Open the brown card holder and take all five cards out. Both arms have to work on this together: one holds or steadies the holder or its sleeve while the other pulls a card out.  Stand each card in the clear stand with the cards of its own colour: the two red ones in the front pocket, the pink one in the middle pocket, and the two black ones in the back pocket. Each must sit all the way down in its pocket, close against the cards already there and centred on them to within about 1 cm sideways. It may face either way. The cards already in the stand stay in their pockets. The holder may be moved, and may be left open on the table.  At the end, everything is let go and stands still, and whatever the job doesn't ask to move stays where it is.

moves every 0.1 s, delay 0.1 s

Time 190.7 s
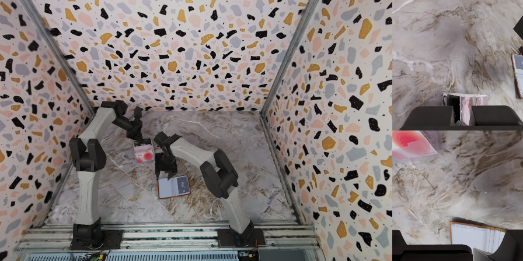C551 R463708341465593492592536516052 L428702388569573501531472409000

R501498498
R501498499
R501498499
R501498499
R501498499 L500499500500500501514
R501498499 L500499500500500501508
R501498499 L499499500500500501507
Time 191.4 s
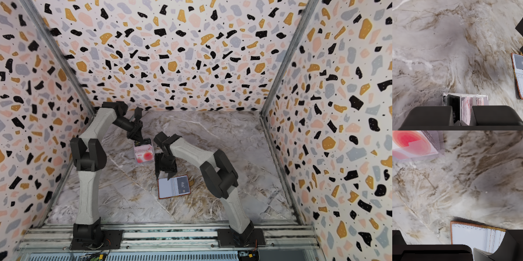C551 R463708341465593492592536516052 L428703388569573500531471409007

R501498499 L499499500500500501495
R501498499 L499499500500500501508
R501498499
R501498499 L498498501
L498498501
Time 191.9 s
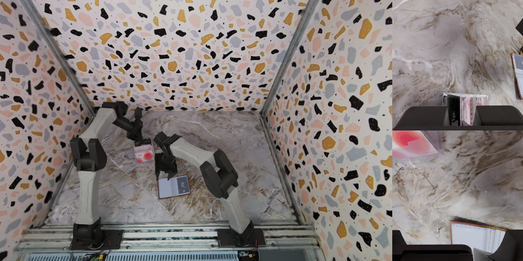C551 R463708340465593491592536515052 L428703388569573500531471410005

L499498501
L499496500
L499488500
L499481500503500501500
L499471500506500502500
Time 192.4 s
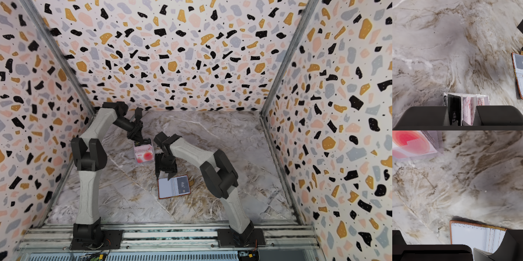C551 R463708340465593491592536515052 L428703389569573500531471410005

L498463498508500503500
R515498503501500494490 L499457493508497503500
R530498506503499488490 L500450489509494502500
R530497507503499488500 L501453489509495502500
R537497508504498486490 L504462486506490499505
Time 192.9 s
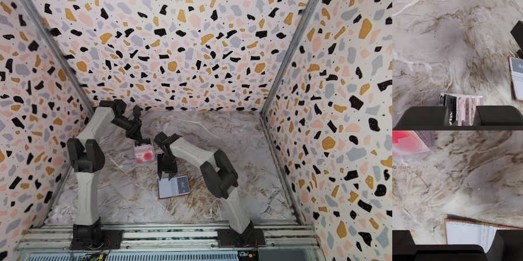C551 R467708340471595492594530515042 L428696386569573503534472410005

R545495512504498484488 L507474482502486496505
R539495511504498487500 L507484483500487496500
R542493512504497485490 L510480486501485493500
R545493512505496484487 L513475488503483491500
R537492510504496487500 L511475488503486492500
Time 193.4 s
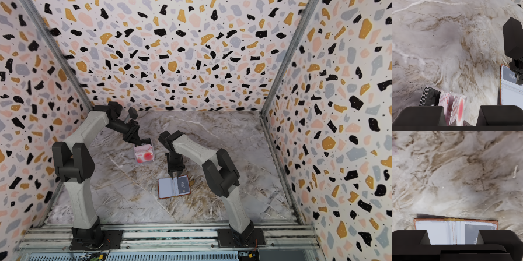C551 R481708343491599494598510517017 L430694376570571511548464420009

R537498510504497487494 L512472487503485491506
R537501510504497487491 L514472486503483490506
R531507509504497490500 L516477476499480489507
R527512507502497494500 L517477475498478488500
R523520503501498496500 L520479478499478487506
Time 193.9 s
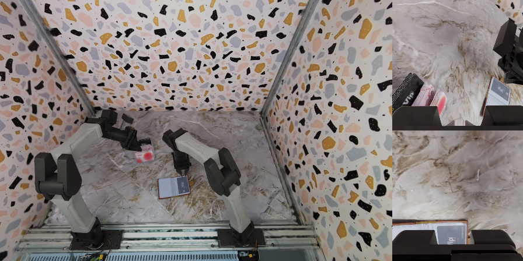C551 R490708346505600497598496519012 L433691366572566521560455434016

R517524504 L521482480499477487505
R509518507503498501500 L522486480499477487500
R504510509503498503500 L521489480499476487500
R501504509504498503500 L521494481499475488500
R502503507503498503500 L521497483499474489500
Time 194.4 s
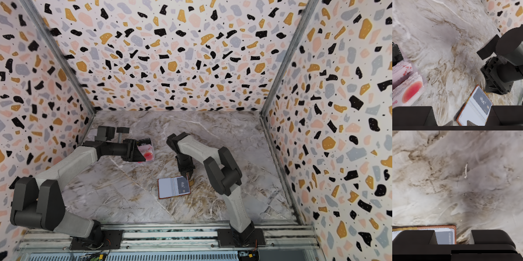C551 R495714345509600496598492519012 L442692351574559534567440458020

R503503506502498502500 L522501485498474489500
R503503505502498502500 L521504487498473489500
R503502504 L521506488498472488496
R503502504 L520507489499471488500
R504502504 L513499499501477491500
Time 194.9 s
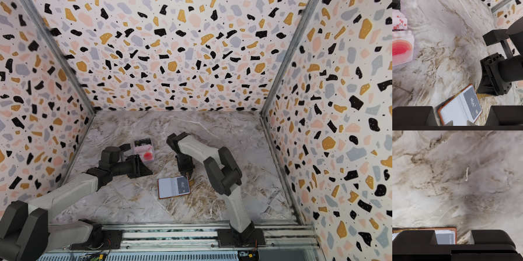C551 R495714346508600497598493520012 L452700337569556546568429484017

R504502504 L512498500502476490500
R504502504 L514499499502474489500
R504502504 L511500496502479491500
R504502504 L512502497500479490500
R503502503 L511500505501477490500
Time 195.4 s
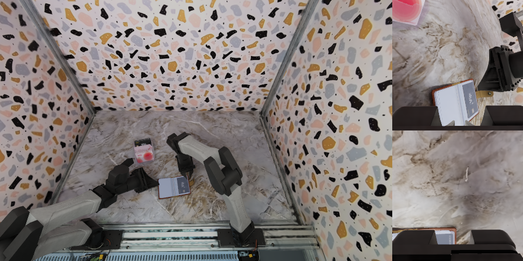C551 R495714346508600497598493520012 L460707329563555555564423502015

R501501503 L511499504502479491500
L511503505501484493500
L508502511503486494500
L508501511504489495500
L508499509504492496500
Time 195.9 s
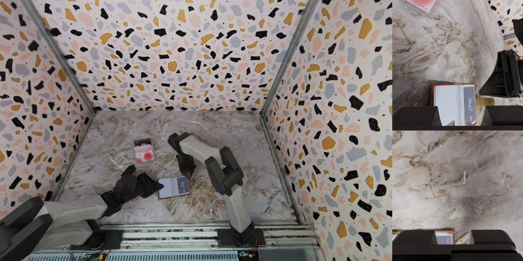C551 R496715347507600499598494521012 L467711328557553563559420515015

L507495509505494496500
L507494509505494496500
L508494508504495497500
L508494507504496497500
L508493508504496497500
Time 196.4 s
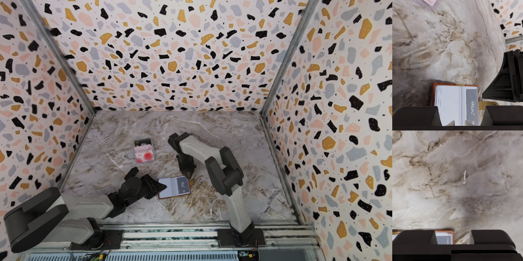C551 R496715347507600499598494521012 L469714329555553565557420517015

L507491508505497497500
L504492507504497498500
L502493507503497499500
L501493507503497500500
L501493506503497500500
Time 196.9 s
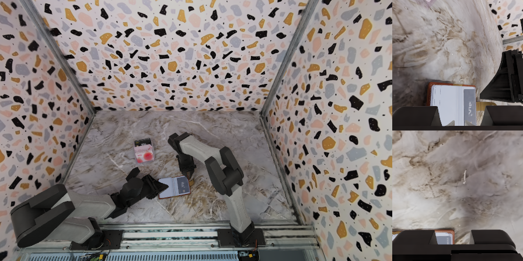C551 R496715347507600499598494521012 L471714329556551566555418517015

L501493506503497500500
L501494506503497500500
L501493506503497500500
L501493506503497500500
L501493506503497500500
L501494506503497500500
L501493506503497500500
L500493506503497500500
L500494506503498500500
L501493506503498500500
L500494506503498500500
L500494506503498500500
L500494506503498500500
L500494506503498500500
L500494506503498500500
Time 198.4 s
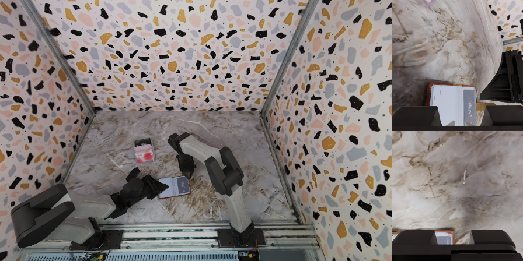C551 R496715347507600499598494521012 L471714329555551566555418517015

L501494505
L502494504
L503494502
L503495501
L503495500
